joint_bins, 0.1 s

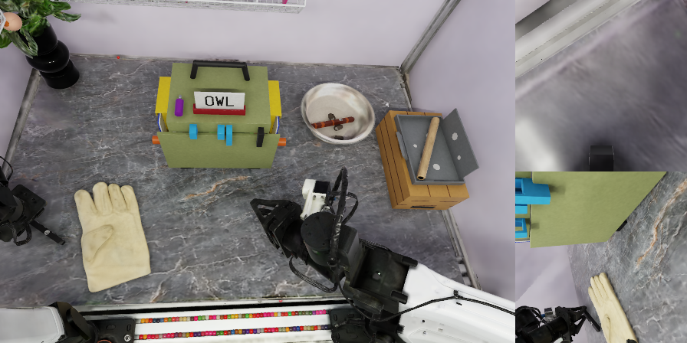R joints 59 57 30 1 14 92, 210 -44 171, 66 60 -44, -27 -36 -89, 30. L joints 28 88 40 -21 -10 -26, 255 475 16, 22 32 -92, 84 -55 1, 28. Camera 12 22 734, 44 -10 -89, -5 -99 9

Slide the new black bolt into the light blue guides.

128 128 128 128 128 128 84 128 128 128 128 128 128 0
